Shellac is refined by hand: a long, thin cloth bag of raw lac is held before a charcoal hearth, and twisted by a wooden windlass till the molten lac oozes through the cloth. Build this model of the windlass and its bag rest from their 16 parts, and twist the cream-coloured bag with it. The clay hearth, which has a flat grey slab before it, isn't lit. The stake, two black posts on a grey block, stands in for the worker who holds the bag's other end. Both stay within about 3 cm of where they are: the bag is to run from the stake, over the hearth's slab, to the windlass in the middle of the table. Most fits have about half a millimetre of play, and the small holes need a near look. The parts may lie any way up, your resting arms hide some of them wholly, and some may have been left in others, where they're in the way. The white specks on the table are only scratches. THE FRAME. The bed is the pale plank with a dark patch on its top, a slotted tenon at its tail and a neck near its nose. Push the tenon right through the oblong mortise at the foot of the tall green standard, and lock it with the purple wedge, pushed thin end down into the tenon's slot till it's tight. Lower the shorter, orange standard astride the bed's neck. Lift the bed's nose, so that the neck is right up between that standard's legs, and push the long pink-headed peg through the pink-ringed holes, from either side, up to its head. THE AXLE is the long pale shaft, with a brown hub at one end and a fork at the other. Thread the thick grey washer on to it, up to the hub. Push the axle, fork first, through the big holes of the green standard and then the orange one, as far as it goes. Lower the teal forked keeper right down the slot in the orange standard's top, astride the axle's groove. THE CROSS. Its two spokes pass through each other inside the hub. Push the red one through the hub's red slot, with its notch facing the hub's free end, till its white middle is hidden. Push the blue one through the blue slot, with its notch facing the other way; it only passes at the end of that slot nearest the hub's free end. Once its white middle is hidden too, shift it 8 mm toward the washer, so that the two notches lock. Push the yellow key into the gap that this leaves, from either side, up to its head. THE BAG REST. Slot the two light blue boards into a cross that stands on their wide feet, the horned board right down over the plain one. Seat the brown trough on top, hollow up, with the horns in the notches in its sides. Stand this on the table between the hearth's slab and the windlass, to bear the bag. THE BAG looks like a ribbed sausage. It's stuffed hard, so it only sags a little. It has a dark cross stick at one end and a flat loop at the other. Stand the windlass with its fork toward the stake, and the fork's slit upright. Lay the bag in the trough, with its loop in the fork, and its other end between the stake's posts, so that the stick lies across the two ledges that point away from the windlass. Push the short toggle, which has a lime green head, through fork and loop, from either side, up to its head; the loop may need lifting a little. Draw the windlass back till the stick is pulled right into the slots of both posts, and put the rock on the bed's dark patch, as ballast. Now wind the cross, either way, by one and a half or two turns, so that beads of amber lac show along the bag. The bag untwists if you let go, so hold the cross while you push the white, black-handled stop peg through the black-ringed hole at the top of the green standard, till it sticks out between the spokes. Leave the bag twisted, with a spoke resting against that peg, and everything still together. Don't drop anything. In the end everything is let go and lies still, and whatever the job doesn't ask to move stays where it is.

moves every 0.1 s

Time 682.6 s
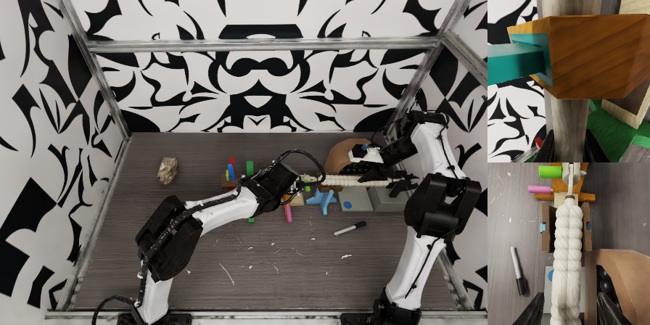C551 R590679383446584506497491600051 L515688382499563578505578437026

hold
L499497499
L499493499
L498487499
L498480499
L496481500
L495483501
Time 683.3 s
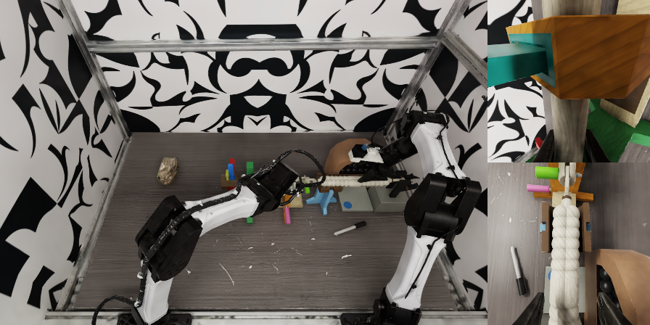C551 R590679383446584506497491600051 L515689381499565576502576435026

L495486502503499499490
L495489502503499499490
L495491502503499499490
L495494502503499499490
